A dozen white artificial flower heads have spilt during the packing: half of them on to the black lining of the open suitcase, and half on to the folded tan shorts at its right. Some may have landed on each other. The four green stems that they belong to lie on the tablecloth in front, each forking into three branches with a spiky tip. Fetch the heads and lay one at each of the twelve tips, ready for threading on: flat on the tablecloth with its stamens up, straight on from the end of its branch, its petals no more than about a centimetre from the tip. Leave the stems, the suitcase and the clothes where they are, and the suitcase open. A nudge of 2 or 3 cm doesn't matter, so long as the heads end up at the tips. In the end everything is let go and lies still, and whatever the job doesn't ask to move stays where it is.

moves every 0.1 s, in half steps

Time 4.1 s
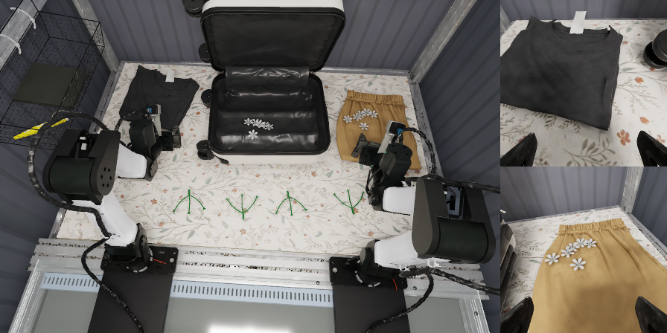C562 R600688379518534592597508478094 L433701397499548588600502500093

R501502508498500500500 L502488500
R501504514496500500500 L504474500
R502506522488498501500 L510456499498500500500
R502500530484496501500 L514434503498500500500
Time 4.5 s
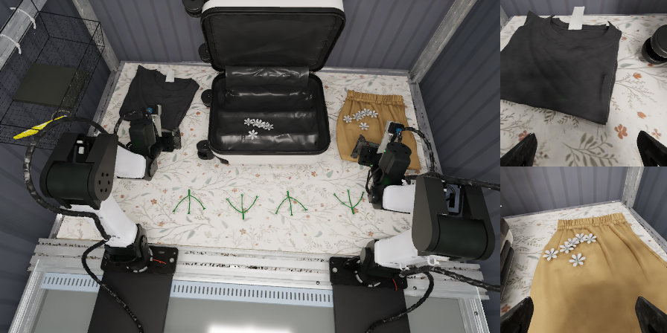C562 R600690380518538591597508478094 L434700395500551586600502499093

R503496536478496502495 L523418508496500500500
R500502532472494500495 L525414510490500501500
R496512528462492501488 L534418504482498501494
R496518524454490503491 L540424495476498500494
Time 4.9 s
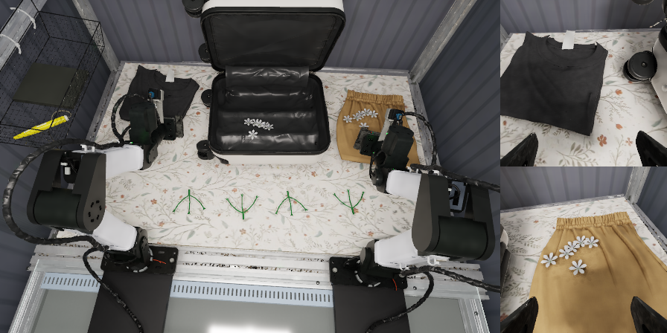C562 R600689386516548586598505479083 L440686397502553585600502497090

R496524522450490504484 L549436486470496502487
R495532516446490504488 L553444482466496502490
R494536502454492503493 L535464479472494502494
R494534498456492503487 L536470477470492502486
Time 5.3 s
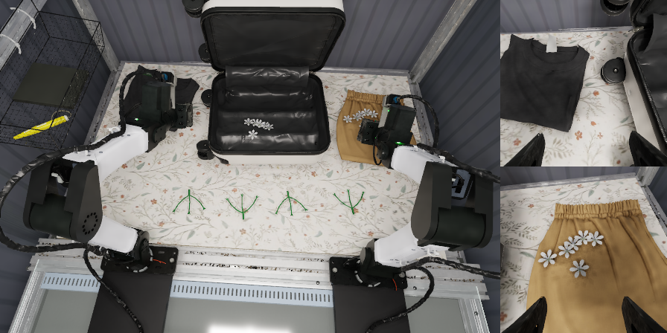C562 R600690391513564575598502481067 L450677397503563578600502494076

R494528500456490505488 L544474477468492504486
R494518506462492505494 L547468485472492504492
R494514506462492505489 L559474486472494502484
R496518500460492505489 L557492480466492504484
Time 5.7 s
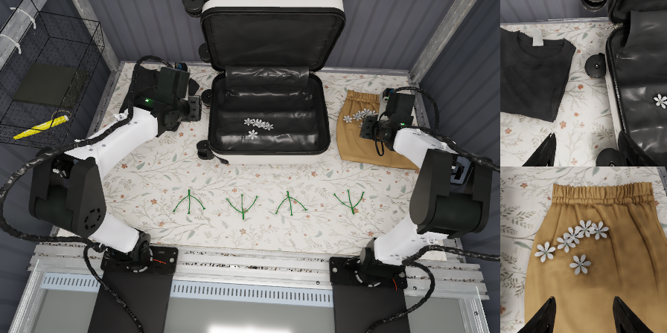C562 R600692393510576564599500484050 L461672396503572569600502494054

R496518502460492505494 L561498480464492505491
R494518500460492505491 L571500479464494505487
R494518496460492503491 L568506475464492507487
R494518496460492505494 L568510475464492507493
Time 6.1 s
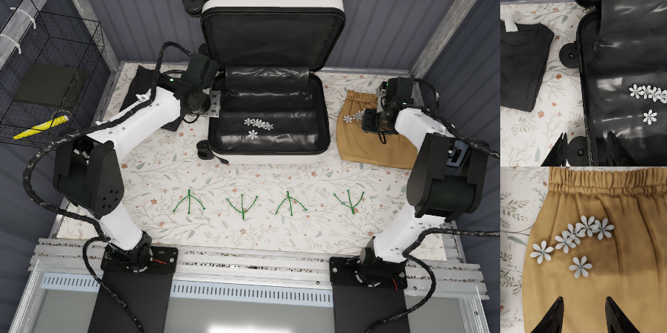C562 R601694396508586551599499487039 L475672395503582557600501492038

R495514492468492504500 L544510477472492506500
R495516490468494504495 L542516477473492508500
R493514490466492504500 L546520477473492508500
R492514499464492505500 L563522481472494506500
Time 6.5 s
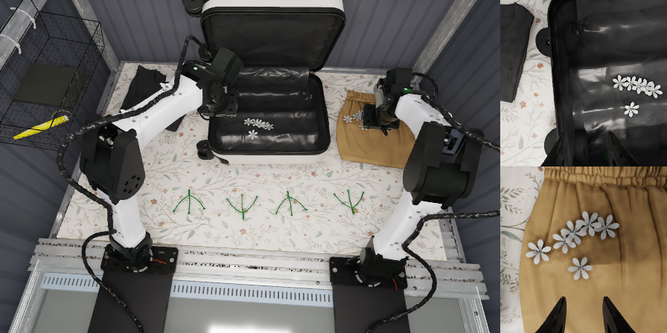C562 R601695399506591540599498489034 L486675394501589547600502493038

R494512494470494504500 L551520478478496506500
R493514488468494504500 L548528474478496506500
R493514486468494504500 L548530476478494504500
R494512494468494502500 L557534482480494503500
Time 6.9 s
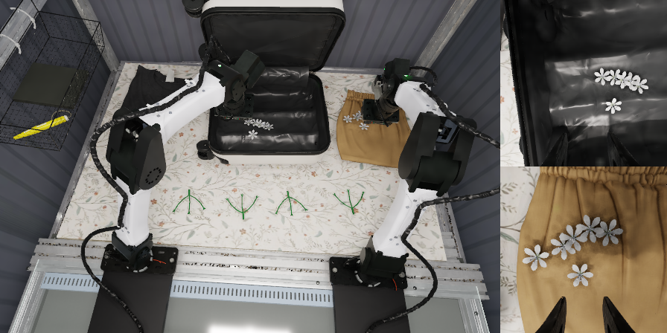C562 R601697401505595530600498491034 L496679392500592539600503493038

R493516490470494502500 L555542480484496503500
R493516486470494502500 L545542479488496503500
R491514483472494502500 L535534483492496503500
R491510483478496502500 L523518490494496502500
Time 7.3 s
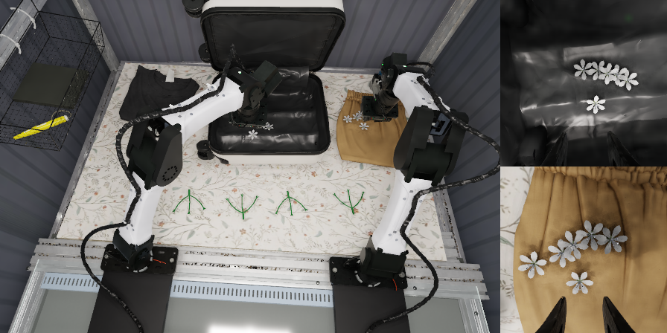C562 R602698403503598522600498492034 L504686390499594534600504493038

R491512485482496501500 L518514495
R491514489484496501500 L514514495
R492514495488496501500 L512516495
R492514495488496501500 L512518497
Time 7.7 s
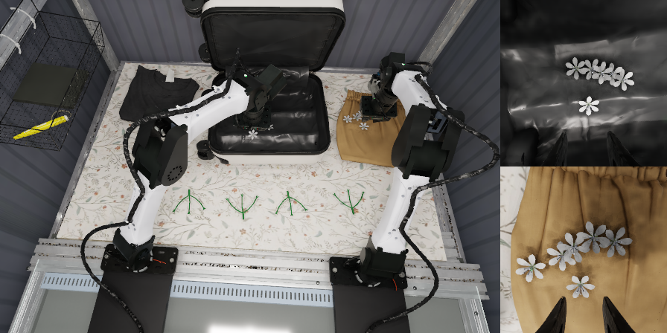C562 R601700404503598519600499493034 L506689389499594533600504493038

R492512495488496501500 L512516497
R492510497490496501500 L510512499
R494512494490498501500 L510512499
R491516493492498501500 L508516499
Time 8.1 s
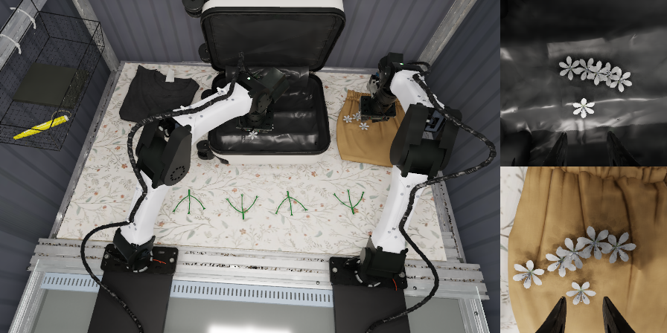C562 R601702405502598518600499493034 L508691389499594533600503493038

R493512492492498501500 L506512498
R493508492492498501500 L502510498
R493506492492498501500 L498506496
R493504492492498501500 L496506496
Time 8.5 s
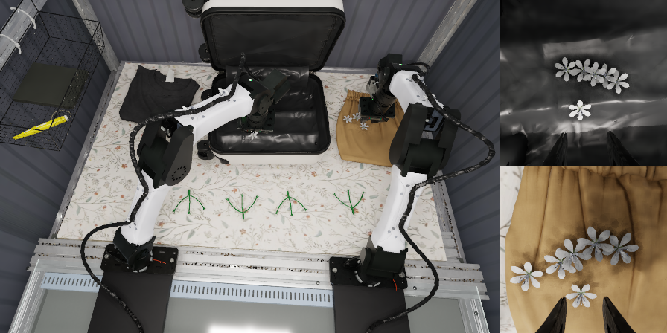C562 R601703405502599517600499493034 L509692390500594534600503493038

R493504490494498500500 L496506496
R491502491494498500500 L496506496
R493502490492498501500 L496506494
R493504488492498501500 L496506494
R491502489492498501500 L496506494
R491504489492498501500 L496506494
R493504488492498501500 L496506494
R493504488492498501500 L496506496
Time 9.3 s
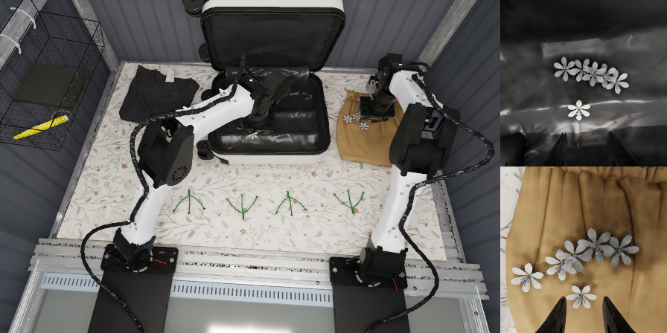C562 R601703405502598517600499493034 L509692389499594533600503494038

R493504488492498501500 L494502496
R493504488492498501500 L494498498
R493504488492498501500 L496494500
R493502490494498500500 L496494502
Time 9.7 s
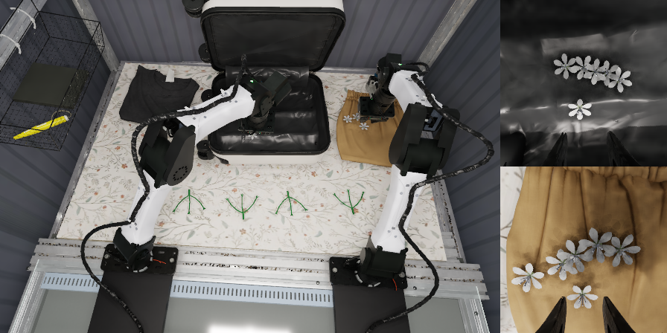C562 R601703405502599516600499494034 L509693389498595532600504494038

R495502492 L496494502
R498500494 L496494502
R500500496 L496494502
L496494502
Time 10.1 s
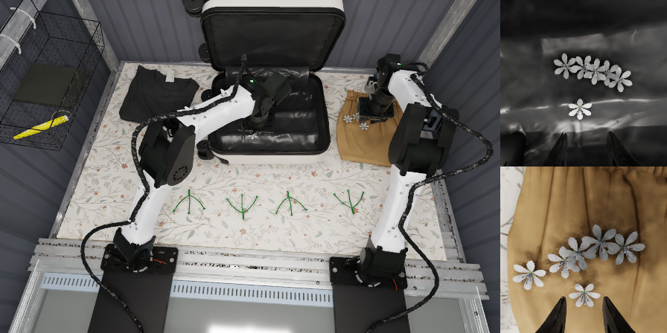C562 R600703405502599515600499494034 L509693389498595532600504494038

L496494502
L496494502
L498496500
hold
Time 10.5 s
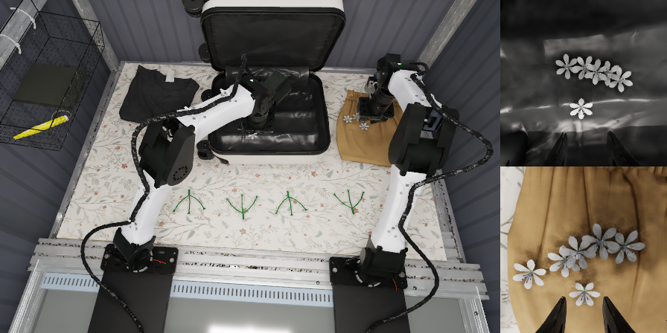C562 R600703404502599515600499494034 L509693389498595533600504494038

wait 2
R500504498 L494502506
R500506496 L491506513
R502510496498500500500 L487516519498500504500
R502514494 L487528521494500506500
R499518492494500500500 L485538521493500511500
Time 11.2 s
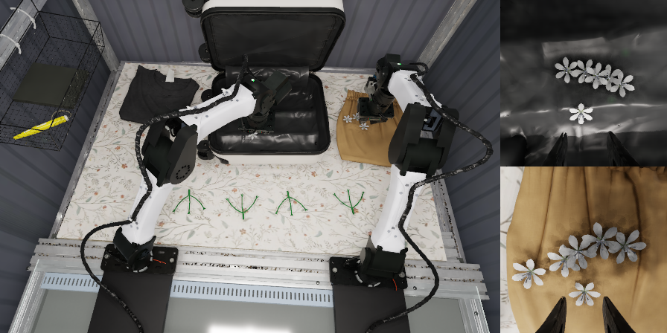C562 R600703404502599514600499495034 L509695391496595532600506495038

R499520492 L483544513493500513500
R502520494 L484540505493502511500
R502516496496500500500 L488536503496502506500
R502512496 L490530505
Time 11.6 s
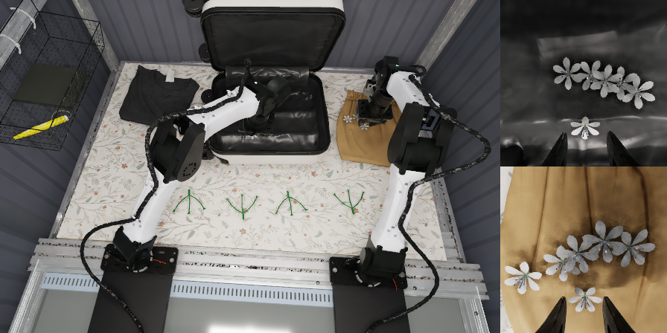C562 R600706404502599512600499495034 L508701391492595529599509495038

R502512496 L490530505
R502510498498500500500 L488536503
R502510498 L488536501
R502510498 L488532501
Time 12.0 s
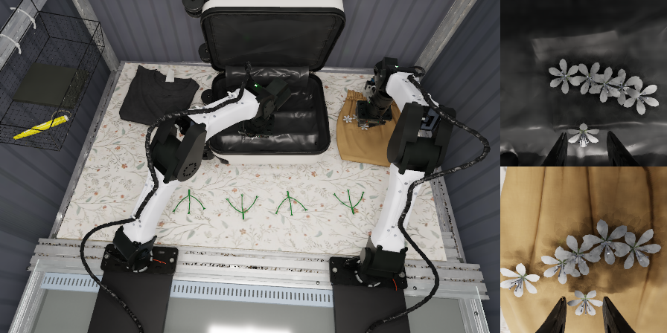C562 R600707403501599511600499495034 L508703392493595530599509495038

R502508498 L488530501
R502512496496502500500 L488526499
R501518492494502500500 L488522501
R501520492494502500500 L488520499
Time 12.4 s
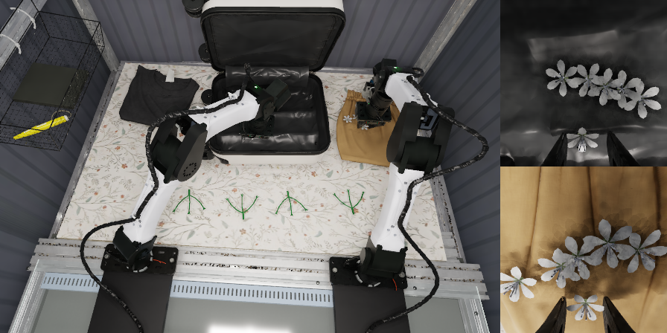C562 R600708403501599510600499495034 L508704392493595530599509495038

R501516490 L486520499
R501514490494502500495 L486520499
R501514490494502500495 L486520499
R499514490496502502494 L486520499
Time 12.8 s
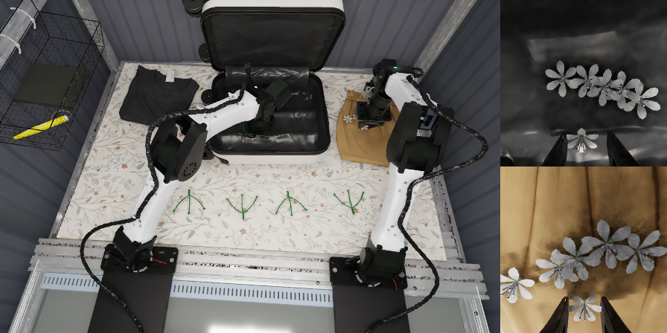C562 R600708403502599510600499495029 L508704392493595530599509495038

R499514490496502502494 L486520497496502504500
R499514490496502502494 L486520497496502504500
R499514490496502502494 L486520499
R501514490496502502494 L486520497
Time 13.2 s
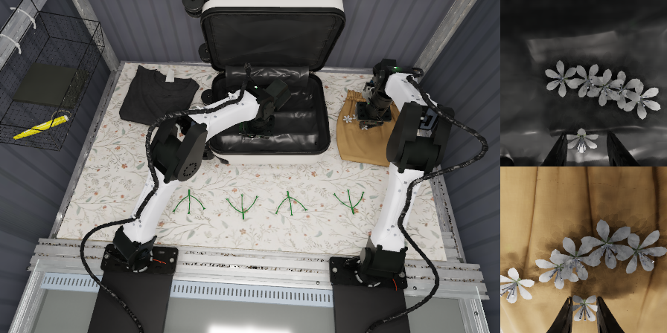C562 R601708403502599510600499495023 L508704392493595530599509495038

R501514490496502500494 L486520497
R501514490496502500495 L486520497
R501514490496502500495 L486520497
R499506492496502502507 L486520497
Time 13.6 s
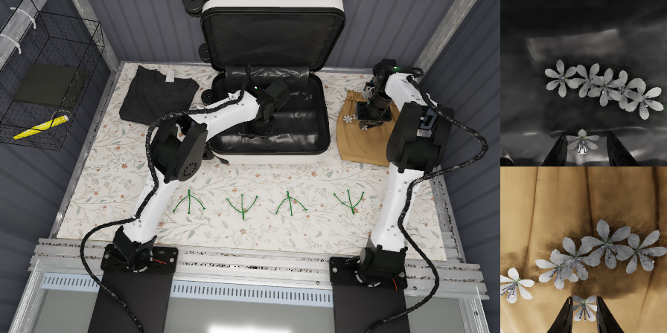C562 R601708403502599510600499495023 L508705392493595530599509494038

R500498496 L488516499
R500492498498500502500 L490512501
R502486498 L490512501
R502482500502502500500 L490512501
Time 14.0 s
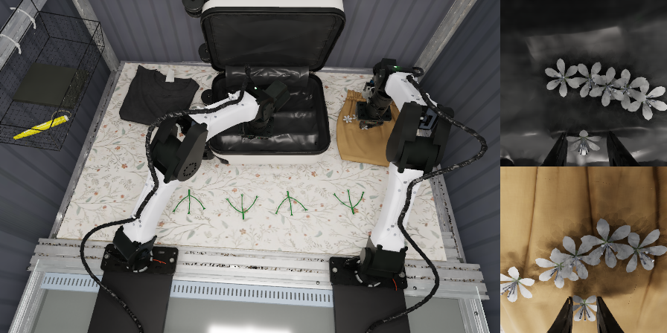C562 R600708403502600509600499495023 L508705392493595530599509494038

R502478504 L490512501
R502474506 L490512501
R502474506 L490512501
R500480504 L490512501
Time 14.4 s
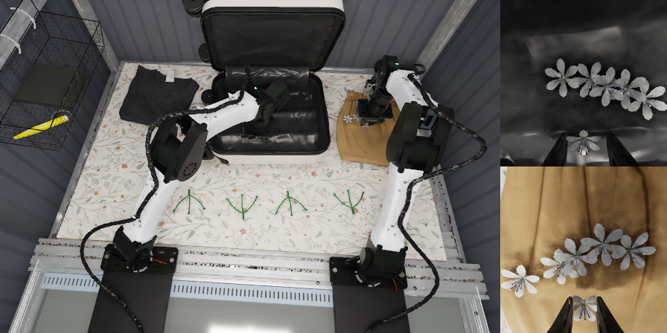C562 R601706404502599510600499495023 L508705392493595530599509494038

R500490498 L490510501
R500492498 L490512501
R500492498 L490512501
R500492500 L490512501
R500492500 L490510501
R500492500 L490512501
R500492500 L490512501
R500492500 L490510501
R500492500 L490512501
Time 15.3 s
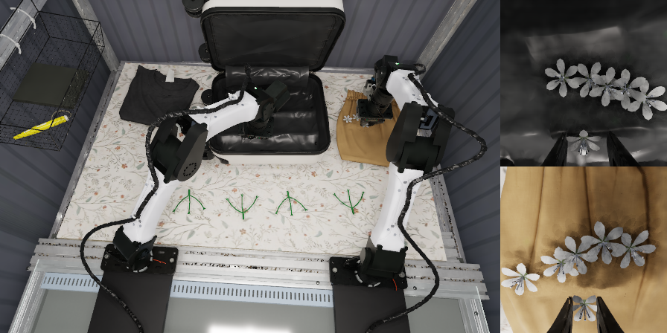C562 R601706404502600509600499495023 L508705392493595530599509494038

R500492500 L490512501
R500492502 L490512501
R502492502 L490510501
R500492502 L490510501
R502492502 L492510501
R502492502 L490510501
R502492502 L490512501
R502492502 L490510501
R502492502 L490510501
R502492502 L492510501
R502492502 L492512501
R502492502 L490510501
R500492502 L490512501
R500492502 L490512501
R500492502 L490512501498498502495
R502492502 L492510501498498502495
R502492502 L490510499498498502494
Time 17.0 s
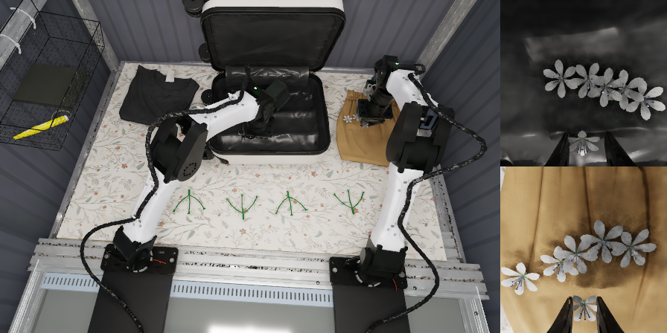C562 R601706403502600509600499494023 L508705392493595530599509493033

R500492502 L488510499498498502494
R500492502 L488510499496498502494
R500492502 L486510499496498504494
R500492502 L486510499496498504494
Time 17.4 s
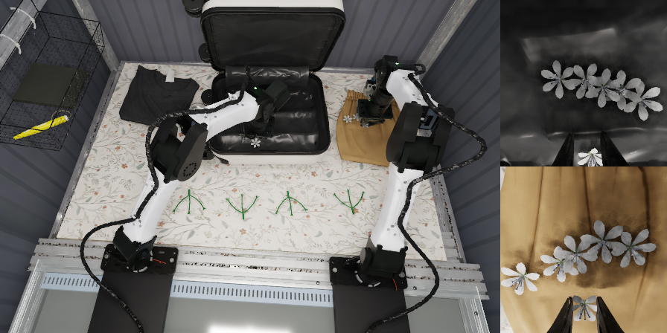C562 R601706403502600509600499494023 L508705392494595530599508493025

R500492502 L486510499496498504494
R502492502 L486510497496498504494
R502492502 L486510497496498504494
R500492502 L486510497496498504494
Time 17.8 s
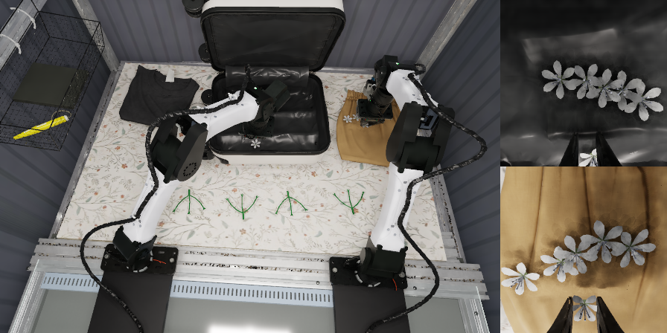C562 R601706404502600509600499494023 L508705392494595530599508493017

R500494502 L486510497
R500494502 L486510497
R500494502 L486510497
R500494502 L488510497
R500494502 L488510497
R502494502 L494488498
R500494500 L500464502
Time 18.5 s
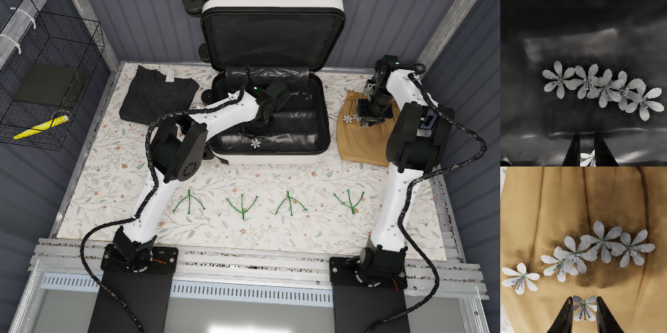C562 R601706404502600509600499494023 L507705392493595529599509493014

R500494500 L502464504
R502494500 L508466503
R500494500 L510472497
R500494500 L514476499
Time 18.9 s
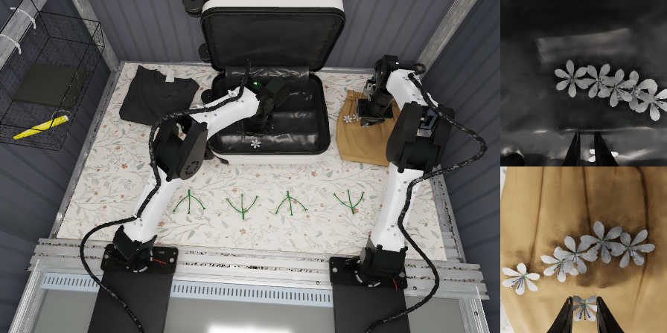C562 R601705404502600509600499494023 L506704392490596526599512494014

R500494500 L516474501506502496500
R500494500 L518474503506502496500
R500494500 L518474503506502494500
R500494500 L518474503506502494500
R500496500 L520474503506502494500
R500496500 L520474503506502494500
R500496500 L520474503506502494500
R500496500 L520474503506502494500
R500496500 L520474503506502494500
L518474503506502494500
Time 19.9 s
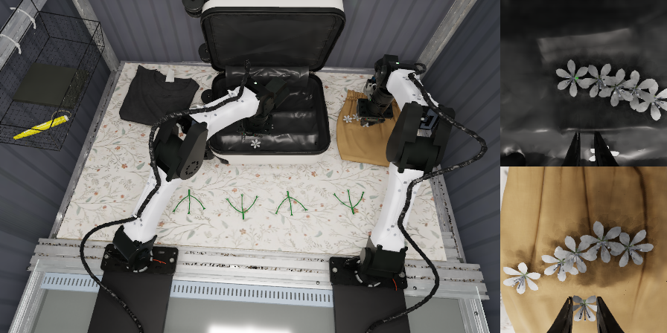C562 R601705404502600510600499494023 L506703392490596527599512494014

L516476503506500496500
L512480503
L510484501
L508486499
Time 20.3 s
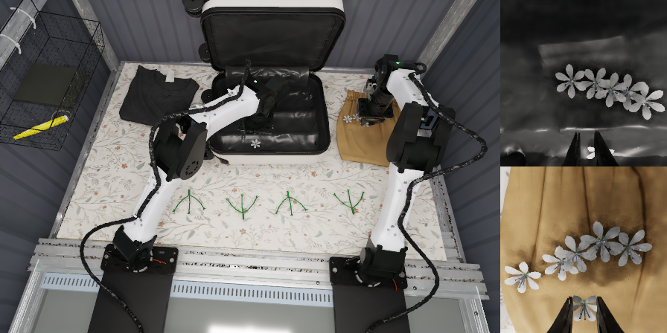C562 R601705404502599510600499494023 L506702393491596528599511494014

L508490497
L508490497
L508490497
L508490497
L506490498
L506490500
L504490500
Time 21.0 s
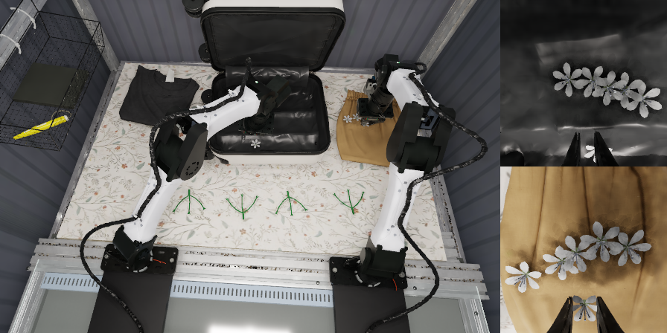C562 R601705404502599510600499494023 L507702393491596528599512494014

L502490502
L502490502
L502484500504500496500
L500480498506500494500
L500474496507500491515
L500470494509500491515
L502470498509500489514
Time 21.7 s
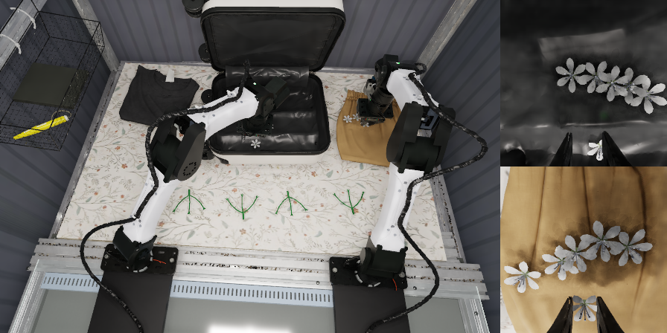C562 R601705404502599510600499494023 L506702392491595529599511494030

L504476502507500491506
L504482502506500494500
L504486502506500494500
L504488500504500494500
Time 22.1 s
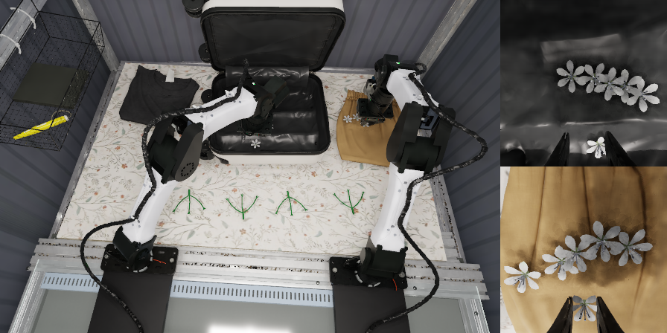C562 R601705404502599510600499494023 L506701392493595530599510494034

L502486500504500496500
L504484500504500496500
L504482500504500496500
L504482500504500496500
L504482500504500496500
L504482500504500496500
L502482500504500496500
L502484500504500496500
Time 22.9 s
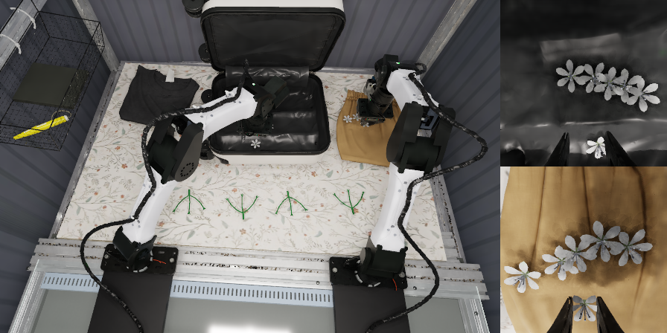C562 R601705404502599510600499494023 L507701392493595531599509494034

L502486500
L502492498
hold
hold
hold
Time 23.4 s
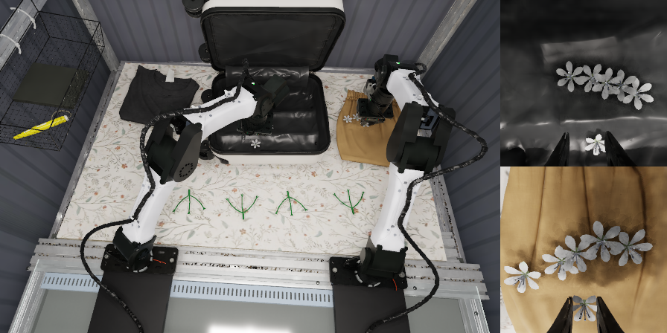C562 R601705404502599510600499494023 L507700392494595531599508494034

hold
hold
L500496500
hold
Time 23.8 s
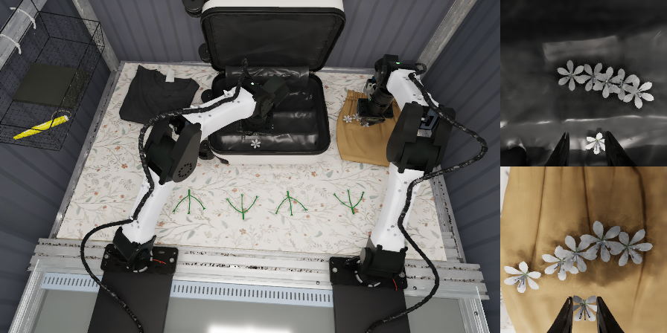C562 R601705404502599510600499494023 L507699392494595532600508494034

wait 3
L502504494496500498500
L505506488492500499500
L507508479484500497500
L510510473476500496500
